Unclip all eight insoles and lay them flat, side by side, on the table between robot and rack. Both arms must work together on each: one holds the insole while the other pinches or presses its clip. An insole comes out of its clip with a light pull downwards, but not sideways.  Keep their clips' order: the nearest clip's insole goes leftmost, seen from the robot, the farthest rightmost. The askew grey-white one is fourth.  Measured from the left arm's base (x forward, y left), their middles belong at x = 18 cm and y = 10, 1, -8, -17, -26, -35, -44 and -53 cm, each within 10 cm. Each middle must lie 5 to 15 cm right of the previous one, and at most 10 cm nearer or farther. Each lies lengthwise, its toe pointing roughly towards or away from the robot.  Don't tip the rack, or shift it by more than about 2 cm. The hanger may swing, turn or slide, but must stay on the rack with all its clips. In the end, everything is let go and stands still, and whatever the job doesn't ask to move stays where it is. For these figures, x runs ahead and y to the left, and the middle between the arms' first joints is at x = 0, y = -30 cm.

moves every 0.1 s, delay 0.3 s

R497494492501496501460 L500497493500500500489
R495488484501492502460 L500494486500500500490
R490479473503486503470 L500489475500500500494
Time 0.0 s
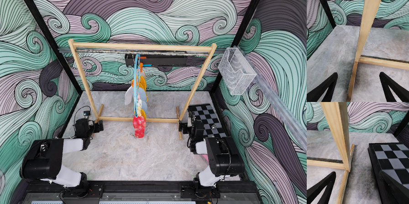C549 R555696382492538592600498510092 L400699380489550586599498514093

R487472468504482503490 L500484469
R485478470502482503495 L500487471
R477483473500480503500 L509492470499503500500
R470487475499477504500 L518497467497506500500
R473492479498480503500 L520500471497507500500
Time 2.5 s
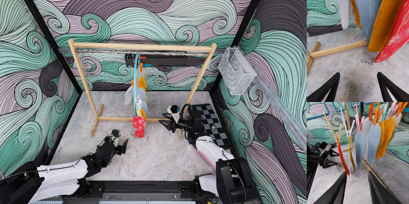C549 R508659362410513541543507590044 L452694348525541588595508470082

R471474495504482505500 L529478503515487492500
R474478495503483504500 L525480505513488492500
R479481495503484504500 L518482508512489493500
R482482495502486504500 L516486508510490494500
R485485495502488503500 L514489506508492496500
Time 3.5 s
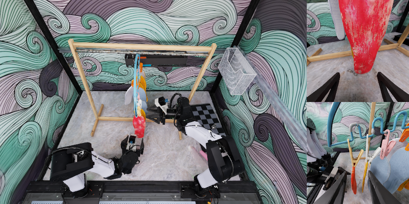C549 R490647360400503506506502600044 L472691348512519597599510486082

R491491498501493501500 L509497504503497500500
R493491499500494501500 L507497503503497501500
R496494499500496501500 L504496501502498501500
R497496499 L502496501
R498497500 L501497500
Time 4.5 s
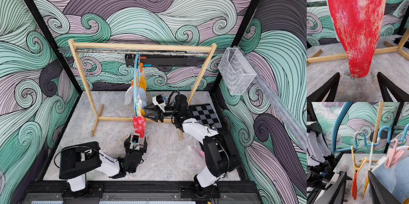C549 R487644360400501497497499600044 L476691350509516598599510489082

R498498501 L501497500
R498498501 L502498500
R498498501 L502498500
R498498500 L502498500
R499498500 L501498500
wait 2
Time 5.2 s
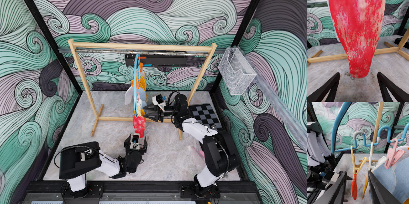C549 R486644360400500497497500600044 L476690350509516598599510490082

hold
R497499500 L503498504501499500495
R494499500 L505498508500499500495
R489499500 L505499512500500500495
R486499500 L503501513
R486499502 L500505515
R488499503 L502505514
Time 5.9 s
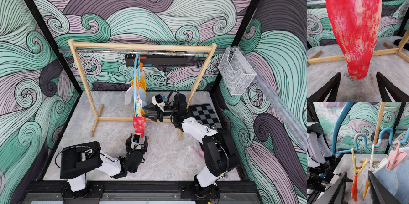C549 R485643359400500495495500600044 L477689351508515599599509490077

R491500505499503499500 L504503512
R493501505498503499500 L505502511
R495502505499503499500 L504501508
R495502504499503499500 L503502509
R495502503 L503502509
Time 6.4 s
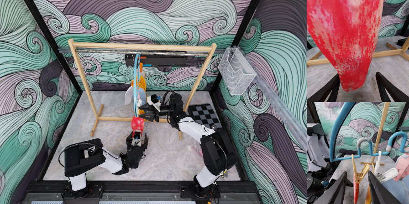C549 R480642358400500493493499600044 L477690355507515599599510492076

R495501503 L503502510
R496501504 L503502507
R498502504 L502502505
R499502504 L502502503
R500502503 L502502503
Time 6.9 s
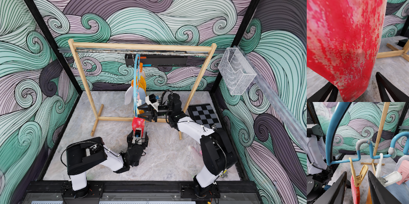C549 R478642358400500494494500600044 L478690358507515599599510491076

R500502503 L501501503
R500502503 L501501503
R499502503 L501501503
R500502503 L501501503
R500502503 L501501503
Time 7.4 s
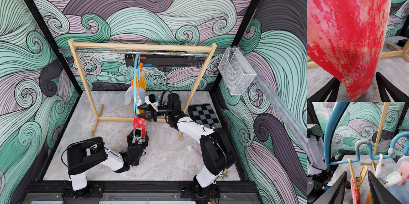C549 R478642358400501494494500600044 L478690358508515599599510491076

R500501502 L501501502
R500501502
R500501502
R500501502
R500501502
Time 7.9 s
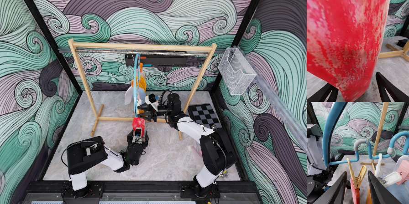C549 R478642359400501495495501600044 L478691359508515598599510490076

R500501502
hold
hold
hold
hold
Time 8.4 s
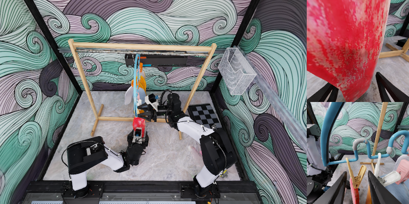C549 R478642359400501496496501600044 L478691359509515598599510490076

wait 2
R498500500 L499500500500496500500
R497501500 L499500501500492500500
R495502499 L498501501500486500500
R493502499 L495503499500481501500
R493501499 L492505497499481502500
